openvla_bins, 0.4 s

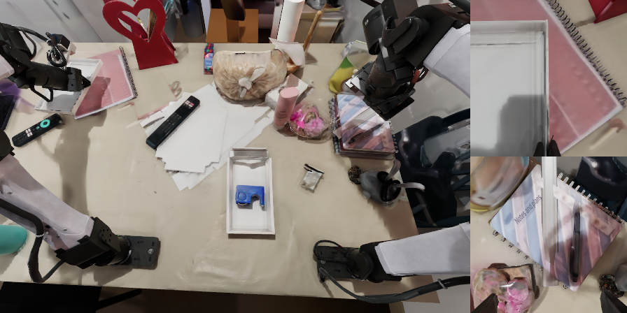R 339 -140 477, 43 9 90, 53 78 -33, 80. L -489 -241 627, 10 -23 97, 99 12 -7, 3. Camera 580, -2 -37 -93

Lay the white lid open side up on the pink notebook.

128 128 128 128 128 128 222 122 87 161 125 103 67 0
